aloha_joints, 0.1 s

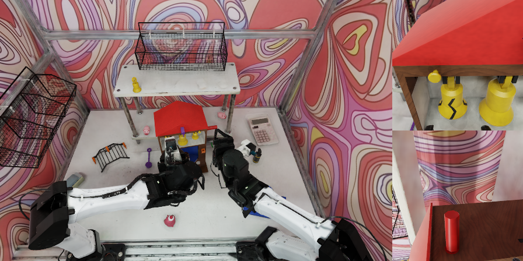R joints 39 62 34 18 27 94, 330 -140 262, 97 19 -14, -13 -3 -99, 70. L joints -67 92 63 -6 -73 -35, 295 26 247, 97 17 -18, 18 -98 0, 32. Camera -123 -58 873, 63 -1 -78, -2 -100 -1
[-1.166, 1.604, 1.091, -0.108, -1.270, -0.604, 0.38, 0.684, 1.077, 0.597, 0.316, 0.476, 1.635, 0.81]

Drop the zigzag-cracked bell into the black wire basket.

[-1.166, 1.604, 1.092, -0.108, -1.270, -0.605, 0.37, 0.682, 1.087, 0.604, 0.317, 0.473, 1.635, 0.82]
